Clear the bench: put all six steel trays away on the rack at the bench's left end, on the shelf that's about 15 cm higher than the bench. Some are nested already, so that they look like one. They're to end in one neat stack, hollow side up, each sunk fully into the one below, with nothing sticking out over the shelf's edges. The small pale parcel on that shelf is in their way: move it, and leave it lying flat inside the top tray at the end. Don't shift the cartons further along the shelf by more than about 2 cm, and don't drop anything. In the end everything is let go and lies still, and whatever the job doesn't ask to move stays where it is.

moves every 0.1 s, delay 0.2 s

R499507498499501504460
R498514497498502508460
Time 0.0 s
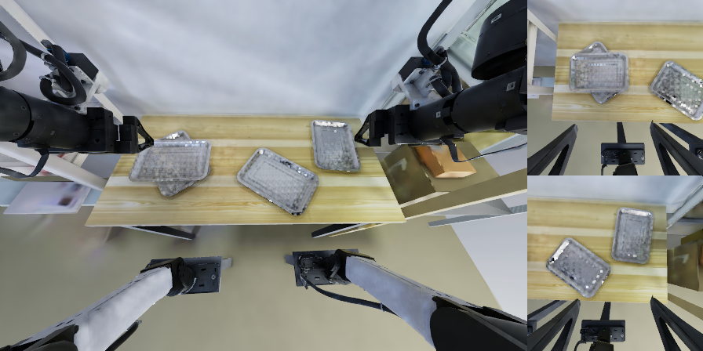C562 R568565308500587549600498504092 L430563301499587549600500502092

R496525494497503514460
R494529492498504519478
R491531489499505523489
R488530489499506525500
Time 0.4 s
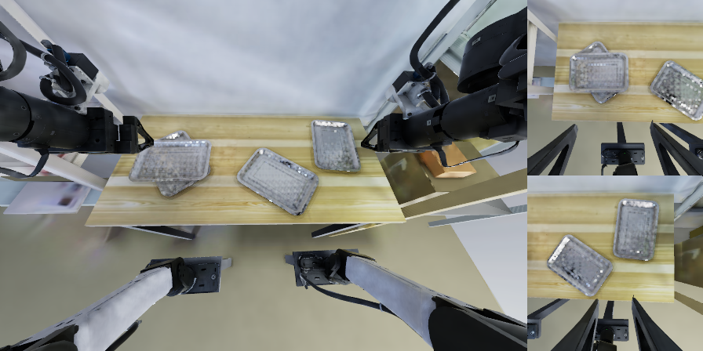C562 R569572307495589545600505501036 L430563301499587549600500502092

R486529490499506526500
R485529491499506527500
R486529491500506527500
R486529492500506527500
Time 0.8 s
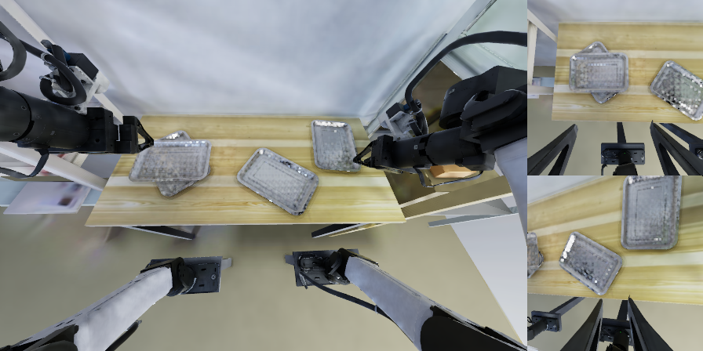C562 R568586303479589541596526493031 L430563301499587549600500502092

R486528492500505527500
R486527493500505527500
R487528493500505527500
R487529494500505527500
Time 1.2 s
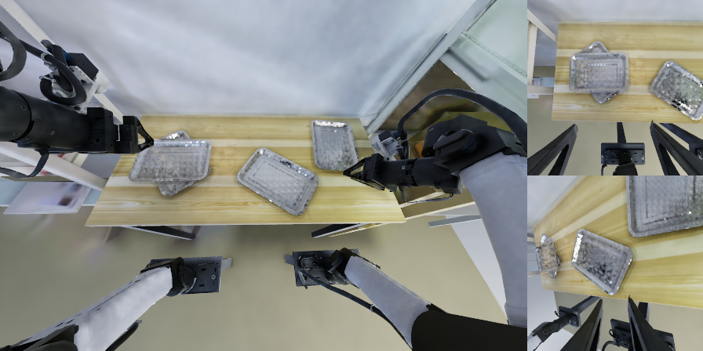C562 R566598299460583540586549484031 L430563301499587549600500502092

R488530494500505526500
R489526496501504525500
R491516498502503519500
R492512499503503516500
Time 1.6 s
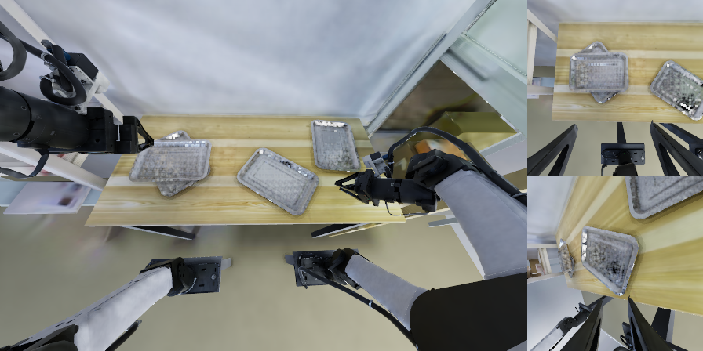C562 R564611296444573540570567475031 L430563301499587549600500502092

R494510500503503514500
R495511499502503514500
R496510499502502512500
R496505500503502509500
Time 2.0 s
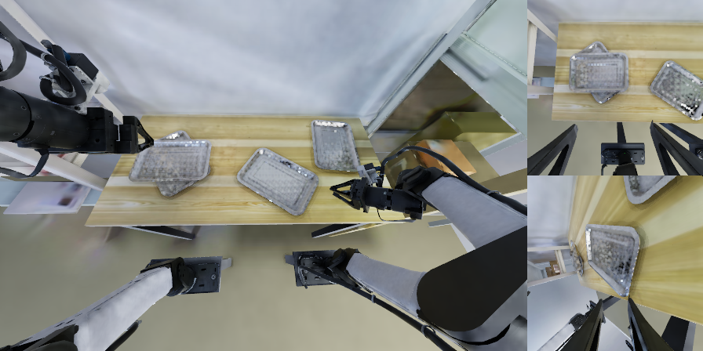C562 R562618294435564540558577472031 L430563301499587549600500502092

R497504501503502508500
R497503501503502508500
R498505501502503508500
R498505500503503508500
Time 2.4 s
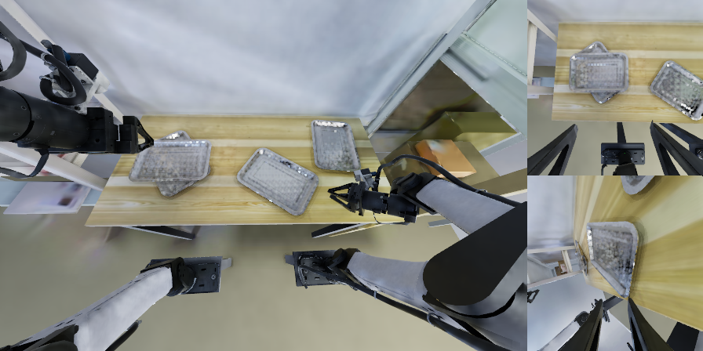C562 R561621294430559541551581470031 L430563301499587549600500502092

R498504500502503507500
R498501501503502506500
R498499502503502504500
R499498502503502503500
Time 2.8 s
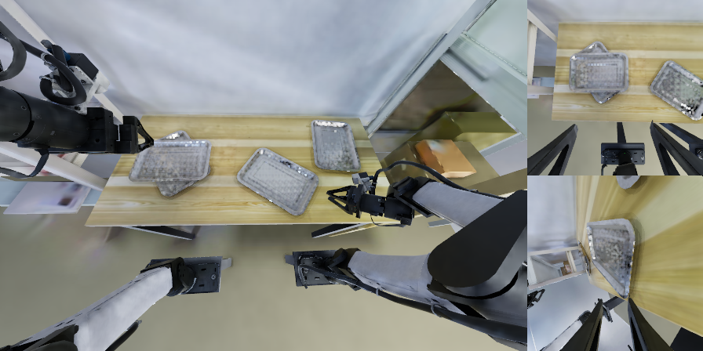C562 R561623293428556541546583469031 L430563301499587549600500502092

R499497502503502503500
R499497502502502503500
R499497502502502503500
R499498502502501503500
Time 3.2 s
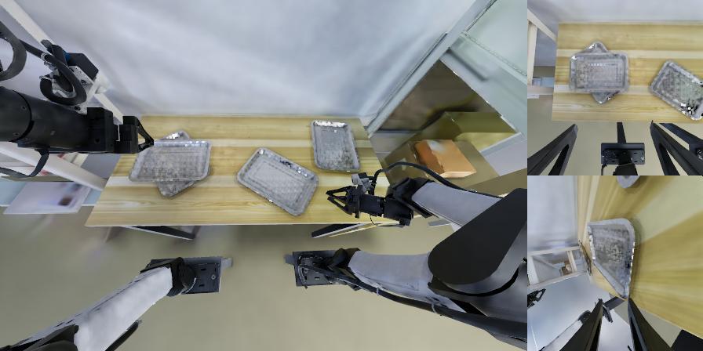C562 R560624293428555542545584469031 L430563301499587549600500502092

R499498501
hold
hold
hold
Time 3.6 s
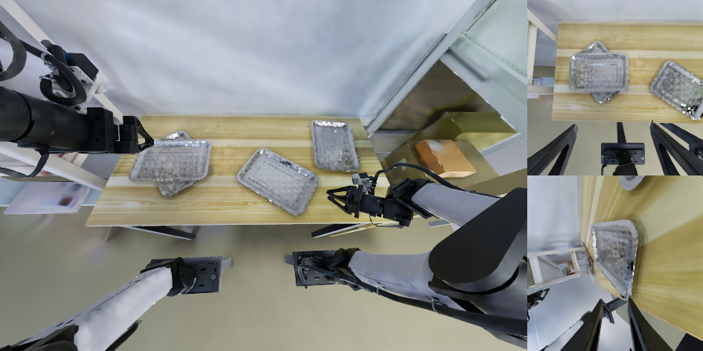C562 R560623294427552544543585471031 L430563301499587549600500502092

hold
R497511502
R494520504
R489528504
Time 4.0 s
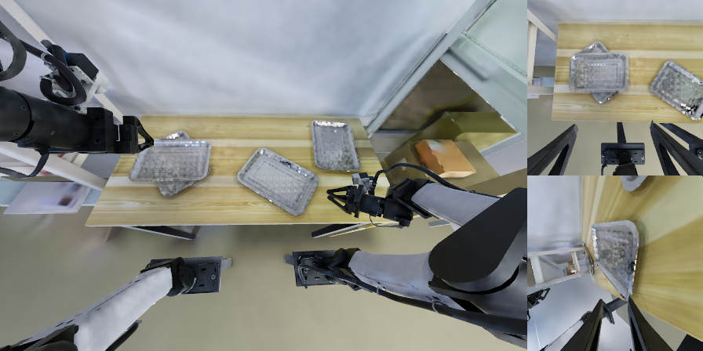C562 R560623294427552545543586472031 L430563301499587549600500502092

R484530504496500503500
R483526503495500504500
R482521503494500504500
R483516504494501504500
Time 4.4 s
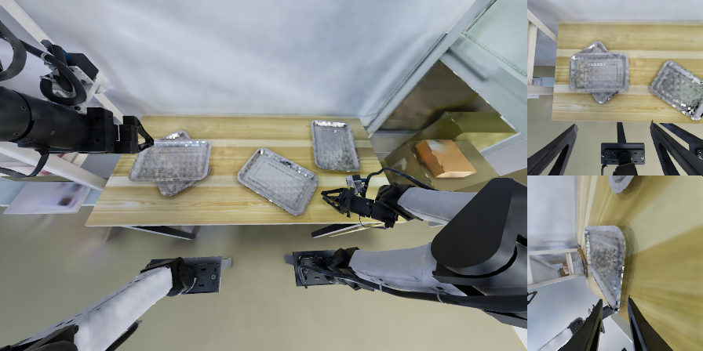C562 R559633296429552547546585475031 L430563301499587549600500502092

R483514505494501504500
R481509505494501504500
R480506506494501504500
R479502507494501504500
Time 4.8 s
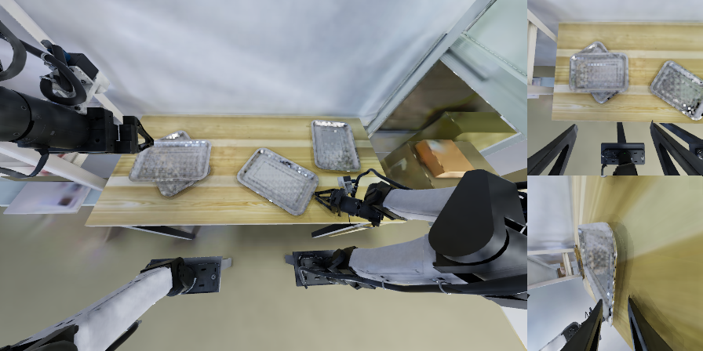C562 R555639299429552546547585476031 L430563301499587549600500502092

R480502507493502503500
R480502506492502502500
R481502506492502501500
R488502504493503500500
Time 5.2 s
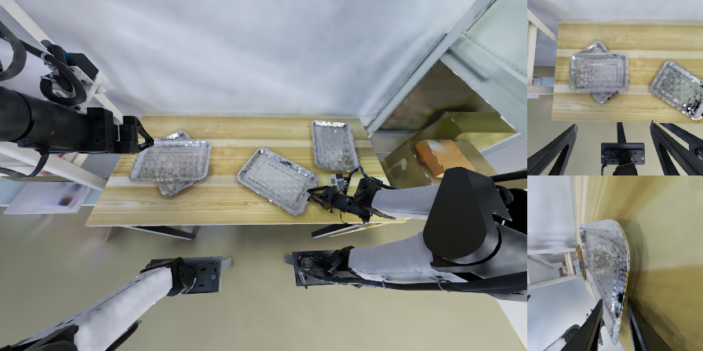C562 R549640302426550546544587477030 L430563301499587549600500502092

R493503501493503500500
R497502499494502499500
R498502499496501498500
R498502499497500497470
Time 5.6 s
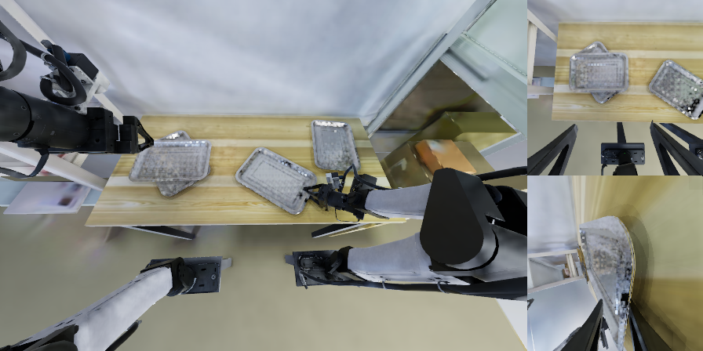C562 R546640304426549546542587473030 L430563301499587549600500502092

R498502499497500497470
R498498501499500499491
R498494503501500502493
R498495502501500502493
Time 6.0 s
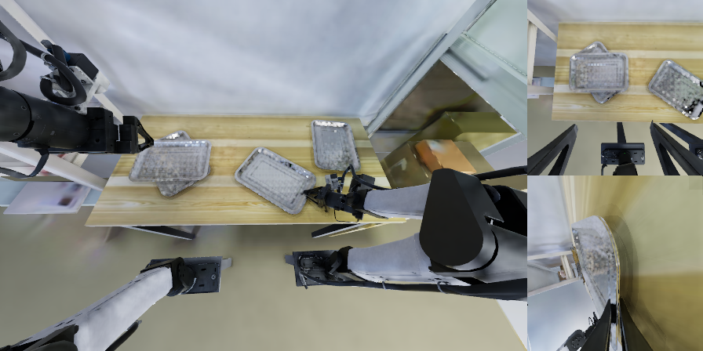C562 R546642303428554544545584469008 L430563301499587549600500502092

R498495502501500502493
R499495502
R499496502
R499496501
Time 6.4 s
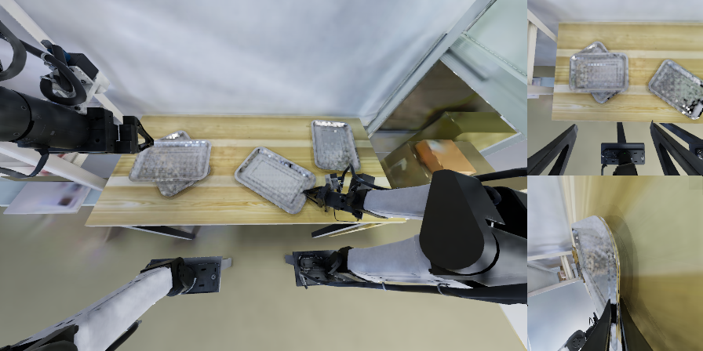C562 R546642303428554544544584469008 L430563301499587549600500502092

R499496501
R499485501502499502493
R500474501503499503493
R502463504505499502493
R504456510508499502493
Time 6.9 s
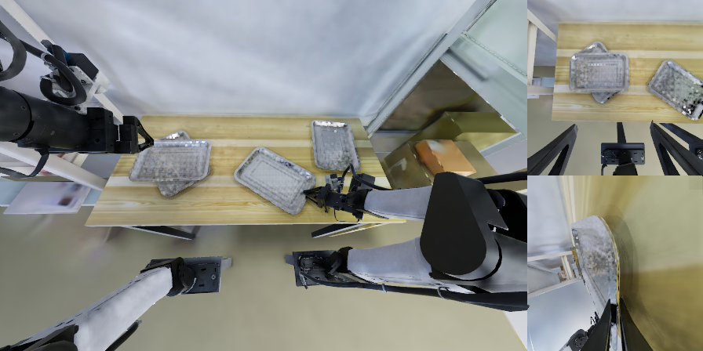C562 R545641301428555542543583466008 L430563301499587549600500502092

R506453514511499502493
R506453515512499502493
R505465514511499502493
R504475513510498502493
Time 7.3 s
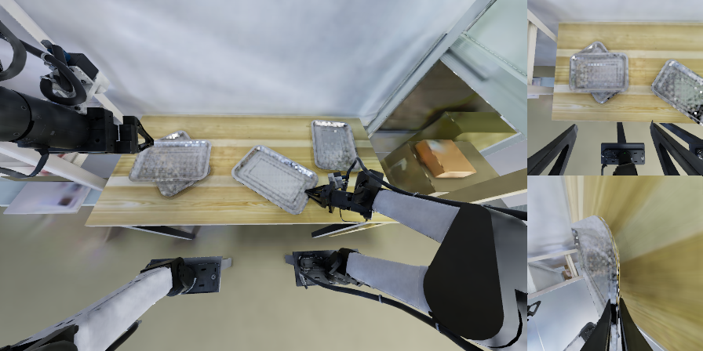C562 R544631299427555541542583463008 L430563301499587549600500502092

R504483511508498502493
R503485510508498502493
R504485511508499502493
R504485512508499502493
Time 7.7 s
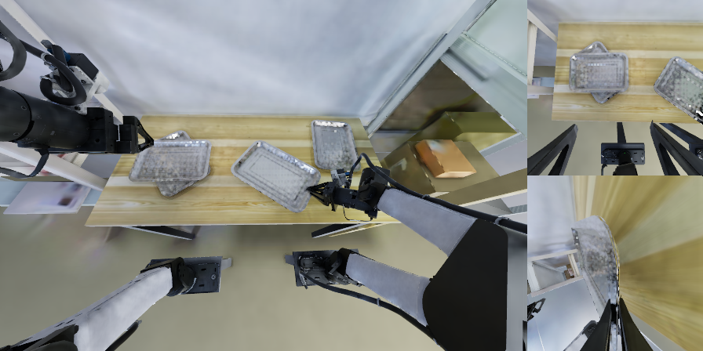C562 R545627300427554542542584465008 L430563301499587549600500502092

R502487510507499502493
R500492505504499502493
R500497502
hold
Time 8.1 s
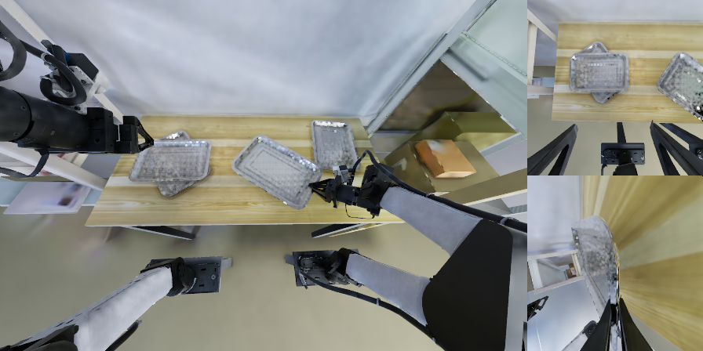C562 R546624302426551544541586470008 L430563301499587549600500502092

hold
hold
hold
hold
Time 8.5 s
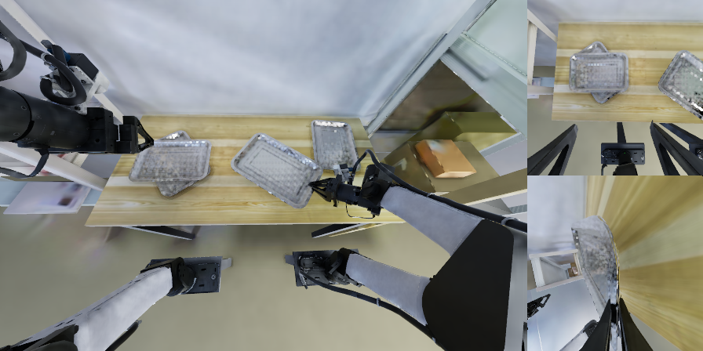C562 R546623303426549545541587472008 L430563301499587549600500502092

hold
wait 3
R489500505500498499493
R479499509500496499493
R467499511497494500493
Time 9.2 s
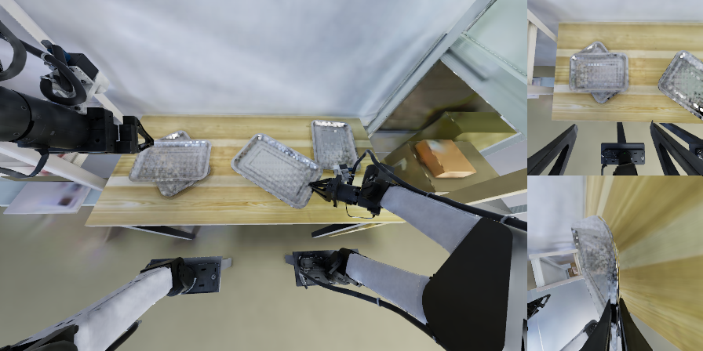C562 R546623303426549545541587473008 L430563301499587549600500502092

R461500509494494501493
R461501511493495500493
R463502513493496499493
R464501516494496499493
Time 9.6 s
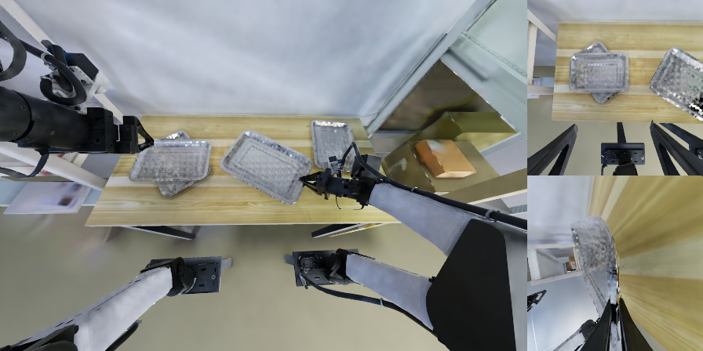C562 R536622308422548540544588480008 L430563301499587549600500502092

R464501517495497498493
R464500518496497498493
R464500518496497497493
R464499519497496497493
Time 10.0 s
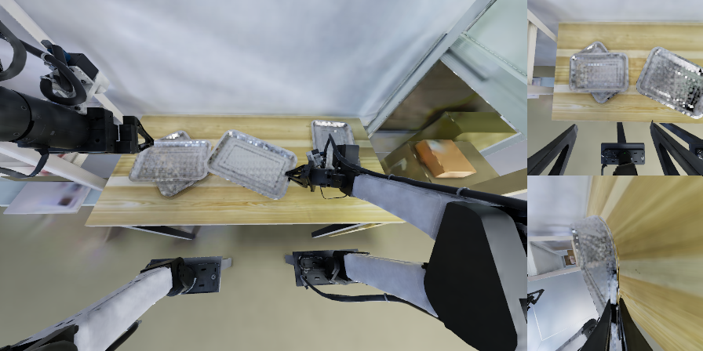C562 R523621313419549532545587482008 L430563301499587549600500502092

R463499520498496497493
R463498520500496497493
R462498519501496497493
R462499519501497496493
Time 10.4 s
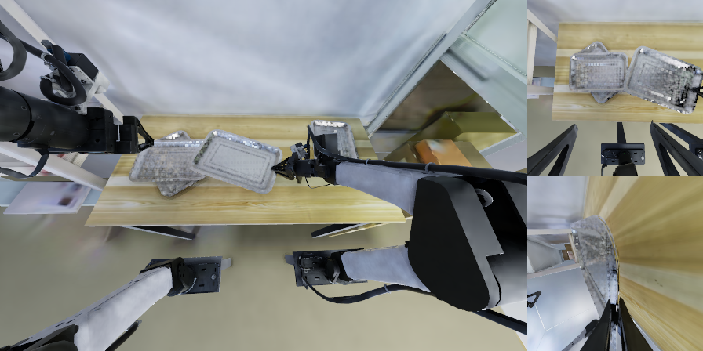C562 R511621318416550523547587483008 L430563301499587549600500502092

R461499519501497496493
R461499520501497496493
R461499519501497497493
R461500518501497497493
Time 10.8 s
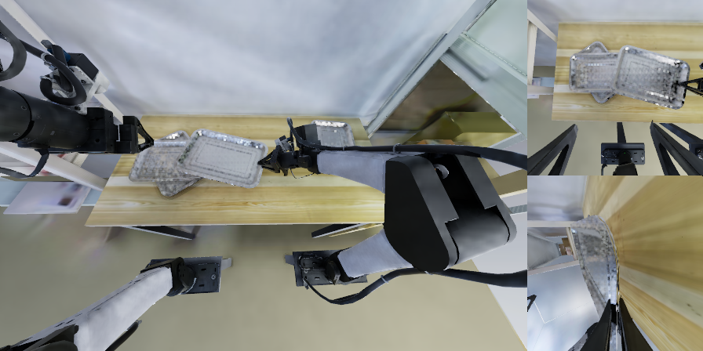C562 R498621324415550516548586487008 L430563301499587549600500502092

R461501517501497497493
R460502516502497497493
R459502516502498496493
R459502515502498496493
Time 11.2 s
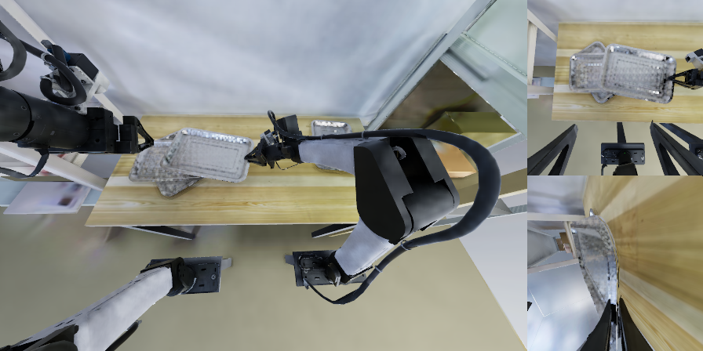C562 R485621329414550509549587490008 L430563301499587549600500502092

R458501515502498497493
R458501515502498497493
R458501514502498498493
R457501514503497498493
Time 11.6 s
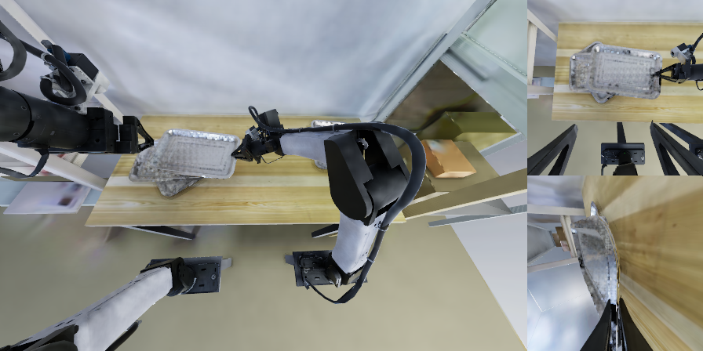C562 R472622334414551503550586493008 L430563301499587549600500502092

R458500513503497498493
R470499509503499498493
R473498508503499498493
R474497508503500498493
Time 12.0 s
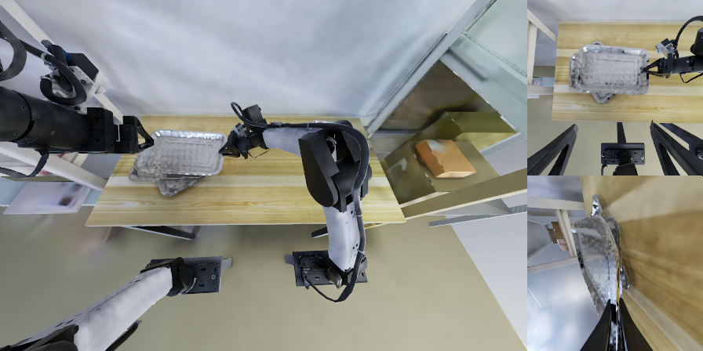C562 R460624338414551498551586495008 L430563301499587549600500502092

R473497509504500499493
R477498505503500499493
R480498503
R482498504502500498493
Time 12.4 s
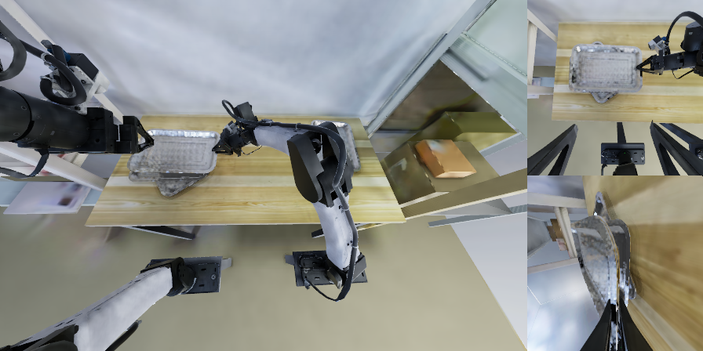C562 R453624340414550495550586497008 L430563301499587549600500502092

R483497504502500498493
R483496504503500499493
R484495502504500499493
R484495501503500499493
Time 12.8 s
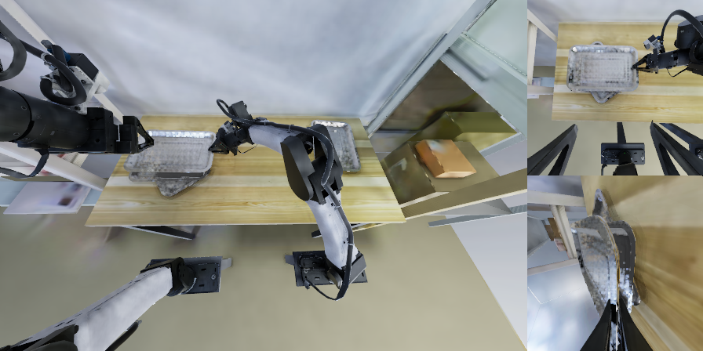C562 R449625341414551493551586496008 L430563301499587549600500502092

R484496501503500499493
R486496501503500499493
R490496500503501499493
R492496499503501499493
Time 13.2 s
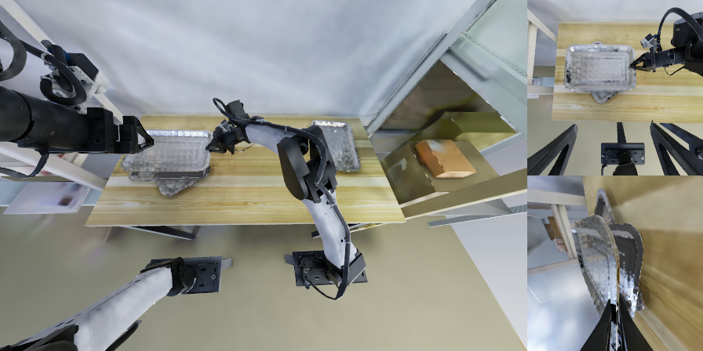C562 R447625342414550493551586497008 L430563301499587549600500502092

R492495499503501499493
R492495499503501499493
R492495499503501499493
R493495500503501499493
R495496501503501499493
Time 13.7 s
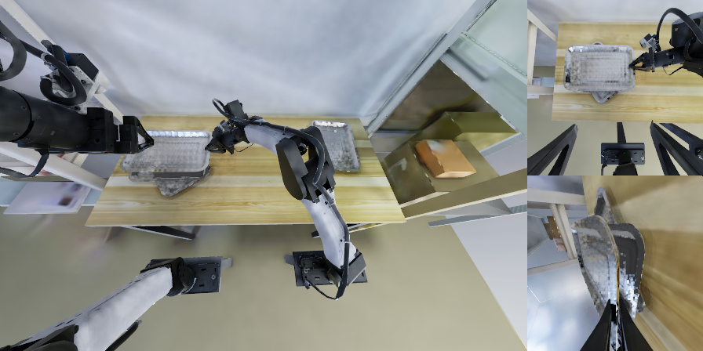C562 R446625342414551492551586497008 L430563301499587549600500502092

R499497503
R501498504
R502498503
R501497502
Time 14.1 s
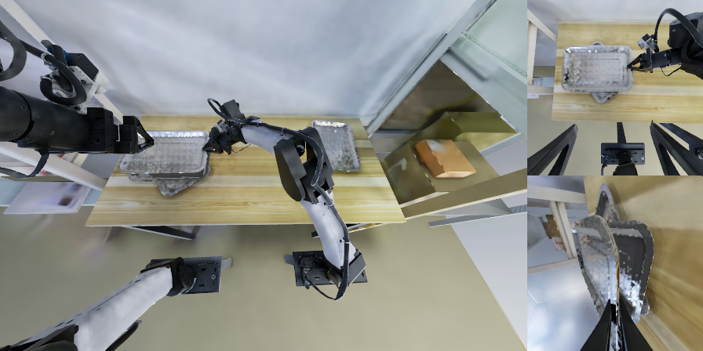C562 R444625341415552493552586499008 L430563301499587549600500502092

R501497502
R501497501
R501497501
R501498501
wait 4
R497503498500499499493
R494508496500499498493
R494512497500499497493
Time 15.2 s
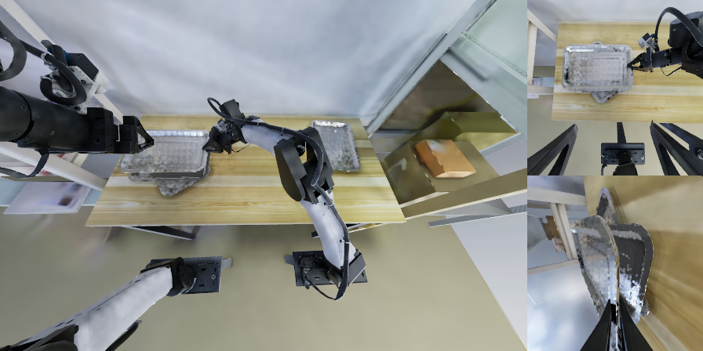C562 R444624342415552494552585499008 L430563301499587549600500502092

R494519496500499495493
R495525495500499494493
R496529495500499494493
R498529496500499494493
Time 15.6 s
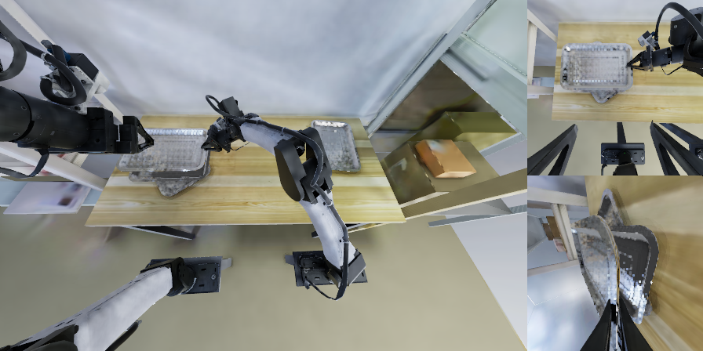C562 R443623342415553494553585500008 L430563301499587549600500502092

R499527497500499494493
R499521498501499496493
R498516498501499497493
R497514497
